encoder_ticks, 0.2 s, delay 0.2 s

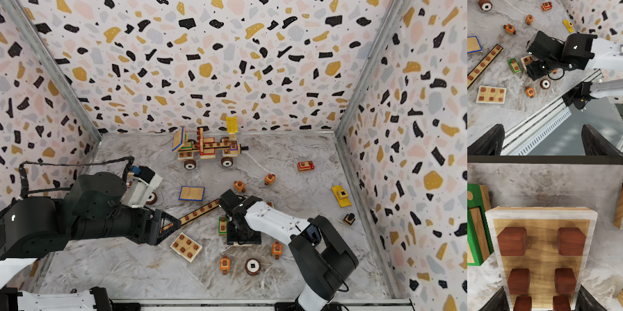R joints 40 95 58 -49 -1 39, 219 -111 36, 5 7 -100, 2 -100 -7, 63. L joints -58 68 98 -75 2 -38, 138 63 368, 35 -61 -71, -45 -77 45, 77. Camera -118 -107 907, 63 2 -77, 0 -100 -3
2509,3129,2706,1495,2033,2497,63,1383,2827,3168,1196,2069,1613,77

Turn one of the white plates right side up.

2513,3152,2680,1502,2045,2506,22,1380,2827,3172,1188,2068,1612,78
